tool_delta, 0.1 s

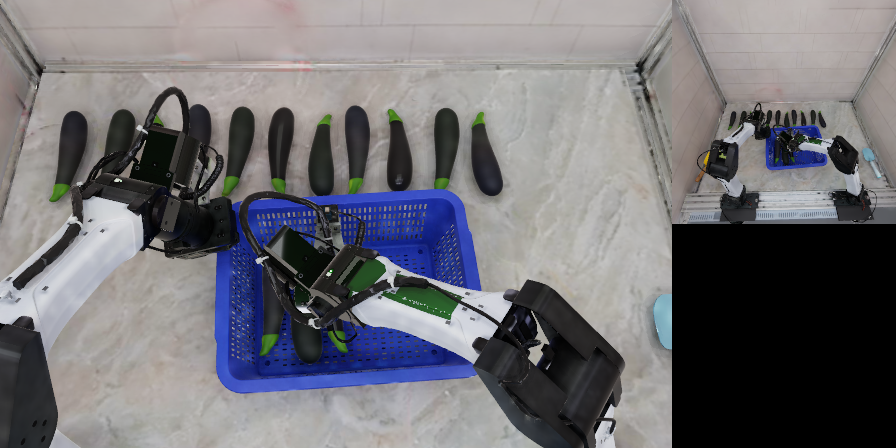R -12 847 306, -3 91 40, -100 -1 -6, 39. L -159 785 355, 35 91 23, -93 37 -6, 13. Camera 883, 0 90 43, 100 0 0

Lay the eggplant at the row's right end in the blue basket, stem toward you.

R504498505500500500494 L500500500500500500494
